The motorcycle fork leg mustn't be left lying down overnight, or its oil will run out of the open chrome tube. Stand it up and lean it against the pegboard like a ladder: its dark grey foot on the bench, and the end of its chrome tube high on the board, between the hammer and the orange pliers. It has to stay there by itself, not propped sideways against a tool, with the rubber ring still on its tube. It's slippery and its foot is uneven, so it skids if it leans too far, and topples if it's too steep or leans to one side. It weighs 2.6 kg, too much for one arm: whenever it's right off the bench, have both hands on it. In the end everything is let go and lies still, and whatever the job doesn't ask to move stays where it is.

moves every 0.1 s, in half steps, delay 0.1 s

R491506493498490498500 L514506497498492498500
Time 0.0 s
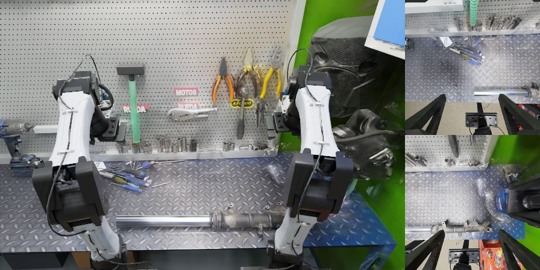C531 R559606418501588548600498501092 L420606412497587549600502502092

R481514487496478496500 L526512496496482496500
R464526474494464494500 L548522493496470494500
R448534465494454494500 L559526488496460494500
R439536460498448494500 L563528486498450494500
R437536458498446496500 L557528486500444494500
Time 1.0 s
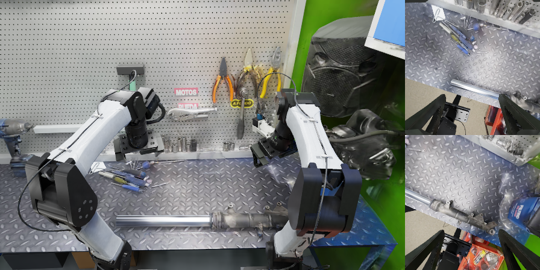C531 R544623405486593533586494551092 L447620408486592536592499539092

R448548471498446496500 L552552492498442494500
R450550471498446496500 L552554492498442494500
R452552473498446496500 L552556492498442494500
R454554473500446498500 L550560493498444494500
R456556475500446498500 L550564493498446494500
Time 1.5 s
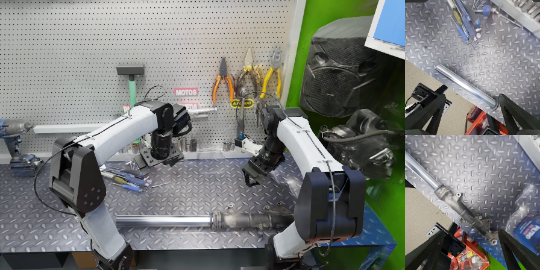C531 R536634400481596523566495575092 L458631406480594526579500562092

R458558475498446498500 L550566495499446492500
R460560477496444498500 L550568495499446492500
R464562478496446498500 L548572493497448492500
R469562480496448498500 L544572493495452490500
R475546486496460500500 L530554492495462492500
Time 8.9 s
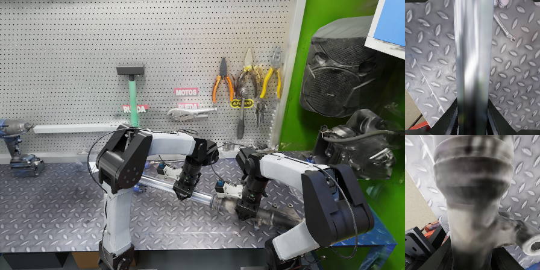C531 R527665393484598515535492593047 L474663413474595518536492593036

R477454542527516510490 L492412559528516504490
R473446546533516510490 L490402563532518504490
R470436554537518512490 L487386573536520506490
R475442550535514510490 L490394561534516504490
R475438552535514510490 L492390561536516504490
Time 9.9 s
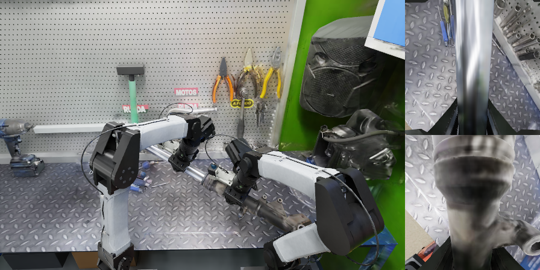C531 R518655403480591537552478582047 L470643430470586542552478582036

R472414562545518511490 L494354561543522507490
R478420556543516509490 L495364550538518503490
R480416557543516507490 L497360546540518505490
R476412558545516509490 L495354544540520505490
R474406562549518511490 L495340548545522507490
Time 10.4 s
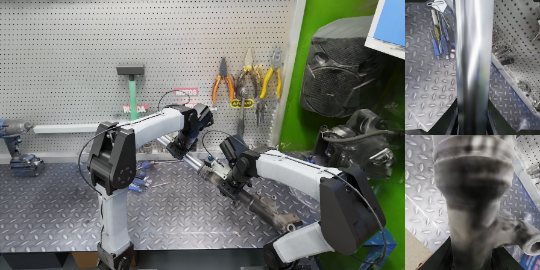C531 R514650407479585549561472575047 L469632438470579554561472574036

R480414555545514507490 L495356538538516505490
R485422547538508503490 L494376524532512502490
R478410554543512507490 L496354530538516505490
R464392567553518512490 L495322540547524511490
R470396564551516511490 L494328536545520509490
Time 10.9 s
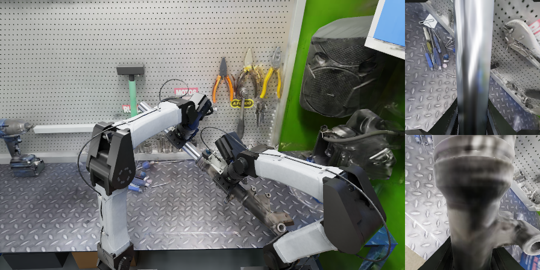C531 R510645412479578559569469566047 L469621444472571564569468565036

R479410552542510505490 L491358519536514506490
R475402552545514507490 L495348518539516507490
R464388563551520513490 L500320530545524515490
R470392560549518511490 L498328526543522513490
R468382562551522513490 L504316524545524517490
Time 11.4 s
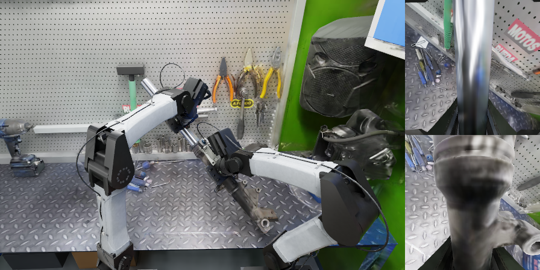C531 R503636421479564574578466552047 L469603452474557578578466552036

R464382563551526517490 L510316523545528519490
R471396552545522513490 L507340516539524517490
R470390556545524515490 L511334515539526519490
R468386560547528517490 L517332519540530521490
R477398552543524511490 L517352515535526518490
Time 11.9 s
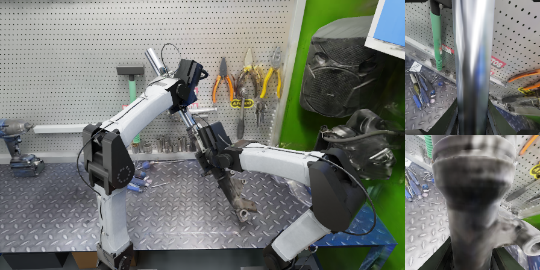C531 R496627430481550585588470537047 L470585458478541588588469537036

R475398552541526513490 L517354513535526520490
R476396554543530513490 L523356514535530520490
R478400554541530513490 L523364516533528520490
R474400556541530513490 L519366517533530520490
R474400556541532513490 L521368517535532520490
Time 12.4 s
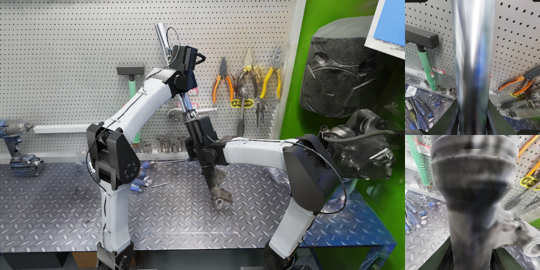C531 R488621440485538591594478525047 L471573465483530594595478524036

R476400556539534511490 L523372518535532520490
R474406556537534512490 L521382521533532520490
R474410558537534514490 L522388523533532520490
R474412558535536512490 L524392522533532520490
R476422556533536512490 L524406524531534520490
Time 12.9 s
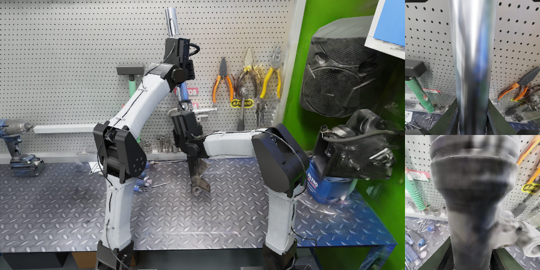C531 R478617457495526596599491508047 L472565477494520598599492507036

R480428554531538512490 L526414522533536518490
R496430530528534506490 L528418502531530514490
R510430505526528500490 L531420482529526508490
R521438489522522497490 L530430472526520502490
R521448487520520493490 L526442472524516500490
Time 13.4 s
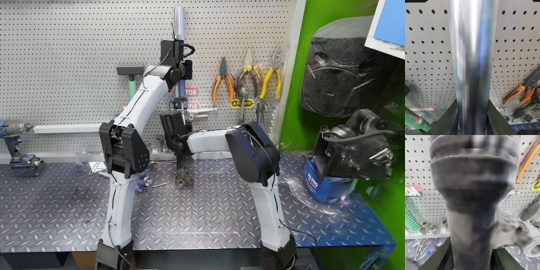C531 R473620467503521598600499497047 L473566484504517598600500496036

R515454483518516493490 L518450473522514501490
R513464481516514493490 L514460475518512501490
R513474481514512493490 L513472479512510501490
R511486481510512493490 L513486485506510502490
R513496483506510494490 L513496491502510502490
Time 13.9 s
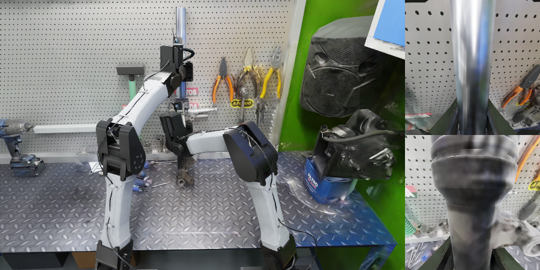C531 R473620468506519598600498494047 L474567485506511599600499494036

R513502483504510494490 L516504495498510502490
R513506483502510494490 L516512499496510502490
R513506483502510494490 L516512499496510502490
R513510485502510494490 L516516503494510502490
R513514485500510494490 L516522505494510500490
R513518485498510494490 L515526509492510501490
R513522485498510494490 L515532511490510501490
R513526485496510494490 L517536515490510501490
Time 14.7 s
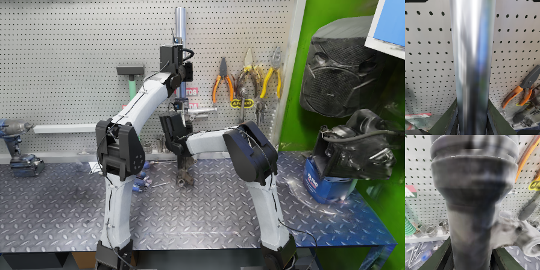C531 R473620467506520598600498494047 L474567485506511599600499494036

R513526485496510494490 L519536515490510501490
R513526485498510494490 L519536515490510501490
R513526485498510494490 L519536515490510501490
R513526485498510494490 L519536515490510501490
R513526485498510494490 L521536515490510501490
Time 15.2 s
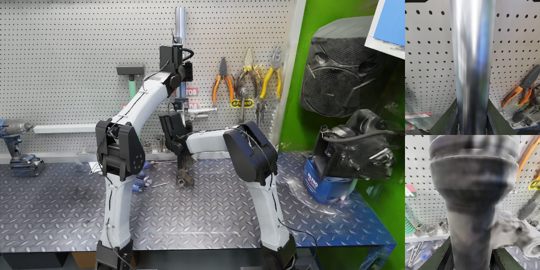C531 R473621467507521598600498494047 L474567485506512599600499494036

R513526485500510494490 L521536515492510501490
R513526487500510494490 L519536515492508501490
R511526487498508494490 L517536515492508503490
R509526489498506494490 L513534515492506503490
R507524489498504496490 L511534515494504502490
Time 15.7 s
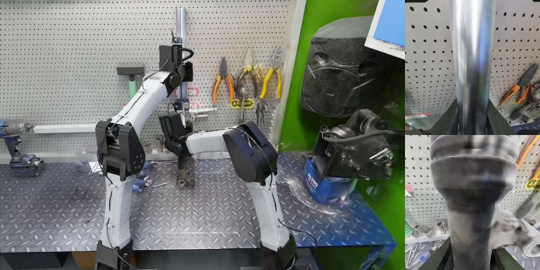C531 R474621467509520598600497491047 L475567484509513599600498491036

R505524490 L509532515494502502490
R503524492496502496490 L509532515494502502490
R501522492496502496490 L507532516494500502490
R501522492 L507532516494500502490
R502512496498500498490 L503516508498500502490
R500500500500500500490 L498500500500500500490
R500502500500500500526 L498500500500500500537
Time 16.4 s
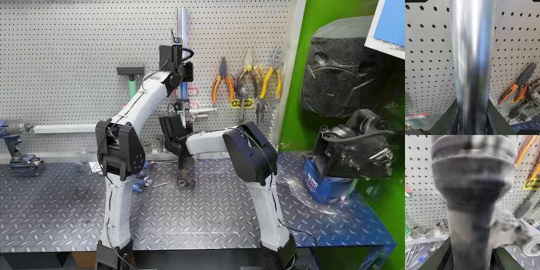C531 R475621467510519598599497490047 L475567484511513599599498490036

R500502500500500500526 L500502500500500500537
R500504500498500498521 L498496500502498500529
R502536502489498485500 L485468491510492501500
R502560506485498479500 L477444482514490503500
R500564506485496479500 L475446484514490503500
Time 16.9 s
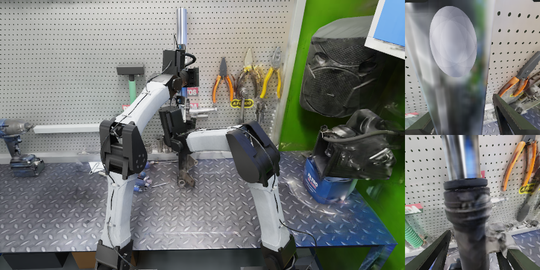C531 R475613466510514599599507489072 L478575487515520597599496486072

R500558506487496481500 L475444484514490503500
R497550492489498483520 L474440470514490503521
R495544478489496487520 L473436456514490503521
R493524454493498490509 L467428428514490503509
R487500429496498494500 L461414404516490503500
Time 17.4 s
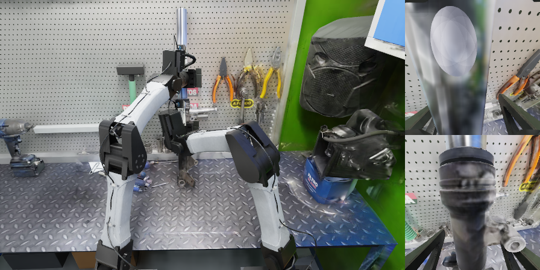C531 R475618465510518598599500490091 L478576486515522596599496486092

R491474420 L463394396520488501500
R502456446506502506500 L462380412526488498500
R512436443509506509500 L458366407528486498500
R511438429505508508500 L451368395524484500500
R508450437505506508500 L456382411522484501500
